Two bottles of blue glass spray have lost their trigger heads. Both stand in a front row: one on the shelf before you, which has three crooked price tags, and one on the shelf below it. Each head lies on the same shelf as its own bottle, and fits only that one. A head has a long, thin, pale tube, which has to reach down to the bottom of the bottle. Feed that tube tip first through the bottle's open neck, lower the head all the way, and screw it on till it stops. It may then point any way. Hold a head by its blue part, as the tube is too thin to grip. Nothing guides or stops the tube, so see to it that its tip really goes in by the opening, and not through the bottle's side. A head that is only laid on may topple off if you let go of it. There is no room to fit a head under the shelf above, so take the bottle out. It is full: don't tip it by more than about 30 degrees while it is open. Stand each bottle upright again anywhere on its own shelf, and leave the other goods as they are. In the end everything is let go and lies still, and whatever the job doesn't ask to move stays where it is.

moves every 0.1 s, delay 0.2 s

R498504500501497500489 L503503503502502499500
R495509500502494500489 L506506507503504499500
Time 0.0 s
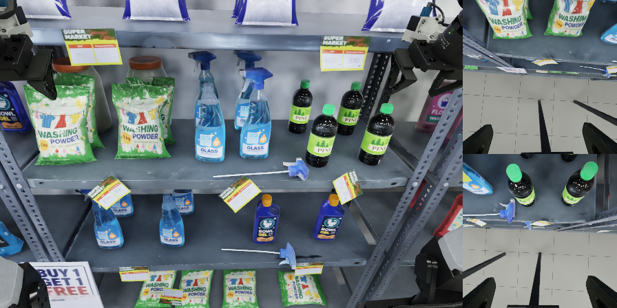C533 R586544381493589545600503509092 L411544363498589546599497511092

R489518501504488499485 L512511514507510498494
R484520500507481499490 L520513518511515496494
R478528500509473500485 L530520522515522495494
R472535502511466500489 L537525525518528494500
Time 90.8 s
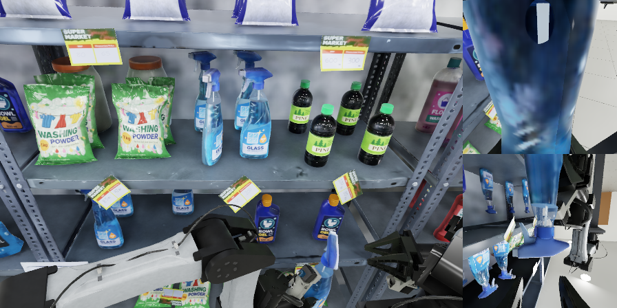C533 R577629351405524521478499403037 L553674355585535540541503409042

R503501498 L452502515506511507490
R502501499 L452505507503513505490
R502501500 L449509501500513504490
R502501500 L446512497497512501490
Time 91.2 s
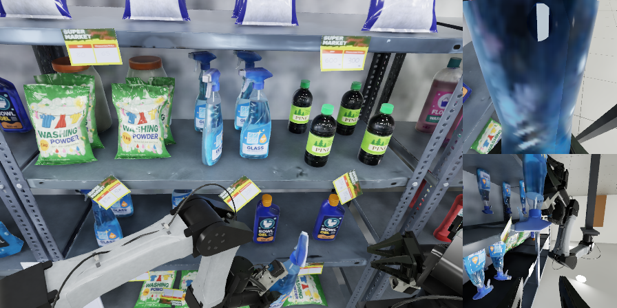C533 R578630350405525519480501402037 L533680362581545538538510408042

L443517493494512500490
L439523489491510499490
L434530482487508499490
L432533480485504498490
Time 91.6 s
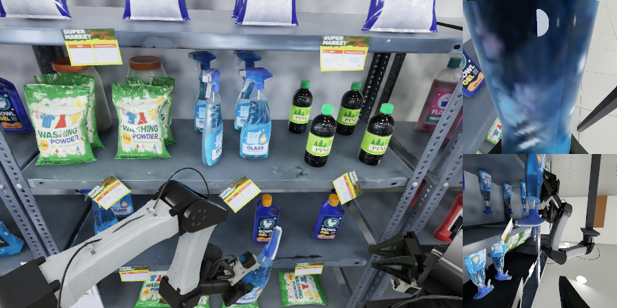C533 R579630350405525520480501402037 L515681369582546534534509406042

L433531481484501497490
L438523491486496496490
L443517499487492496490
L450512508490486496490
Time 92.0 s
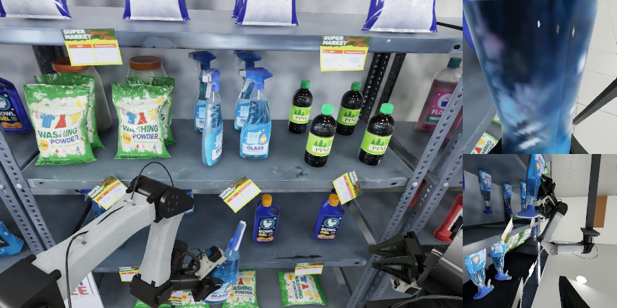C533 R579630350405525520480501402037 L494686374581547535540499409042

L455510514492482497490
L462506524494478498490
L465503533496474499490
L468498544499471499490
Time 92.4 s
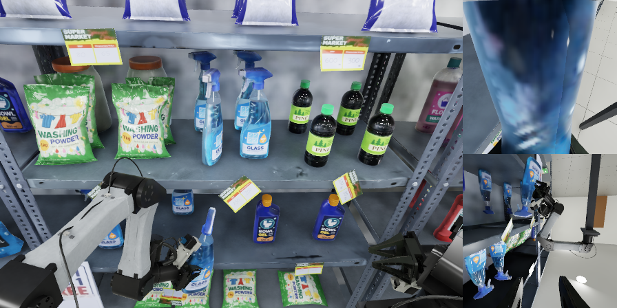C533 R579630350405525520480501402037 L477686385573547549558495419042

L470493554502469500490
L478491558505471498490
L486489560508475497490
L498491558510482495490
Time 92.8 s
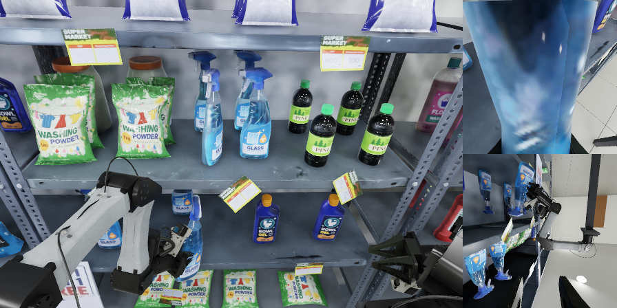C533 R579630350405525520480501402037 L469686399556547568579497438042

L509497550511489494490
L515508538509495493490
L515523525506498494490
L510536512501499496490
